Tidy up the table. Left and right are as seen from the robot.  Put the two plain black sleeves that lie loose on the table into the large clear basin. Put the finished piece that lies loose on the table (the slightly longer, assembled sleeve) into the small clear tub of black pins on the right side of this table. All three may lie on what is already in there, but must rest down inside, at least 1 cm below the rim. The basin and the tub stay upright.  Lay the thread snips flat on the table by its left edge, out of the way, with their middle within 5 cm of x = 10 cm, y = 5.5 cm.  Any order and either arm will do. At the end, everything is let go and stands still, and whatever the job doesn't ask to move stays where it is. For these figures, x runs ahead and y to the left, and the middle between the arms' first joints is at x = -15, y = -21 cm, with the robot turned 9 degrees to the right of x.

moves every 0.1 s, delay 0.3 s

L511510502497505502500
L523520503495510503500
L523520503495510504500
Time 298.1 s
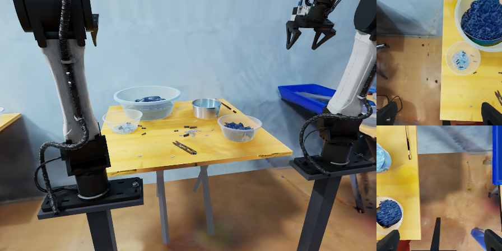C523 R596513451490590542598503517094 L422508416489587549597500523094

L523517503497511505500
L523514504498512507500
L522513503499511507500
L524515504498512507493
L524517505498513507493
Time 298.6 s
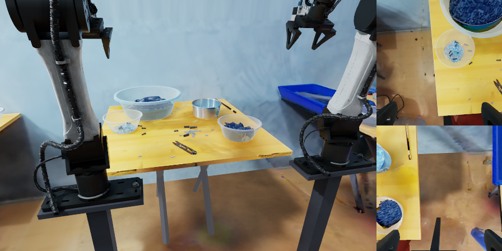C523 R596513451490590542598503517094 L432518417495591541600502508094

L522514504498512506500
L523517505498513506488
L524519506498514506489
L522519506497513506494
L523521507497514505489
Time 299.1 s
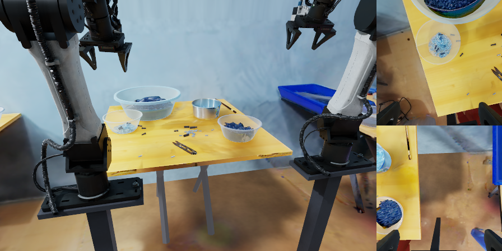C523 R596513451490590542598503517094 L444527418498594535599506489082

L525524509496514505489
L523523507496513505494
L525524508496515504489
L526524508496516504489
L524522507497514504494
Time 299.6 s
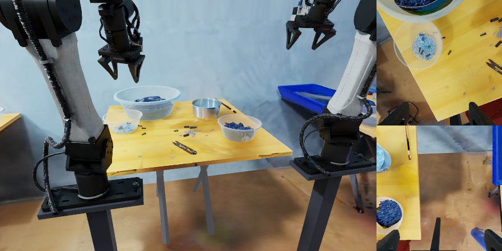C523 R596513451490590542598503517094 L456536420501596529595508470066

L527525507496515503489
L528526507496516503489
L525524506496515503494
L528526506496516502491
L530527506496517501492
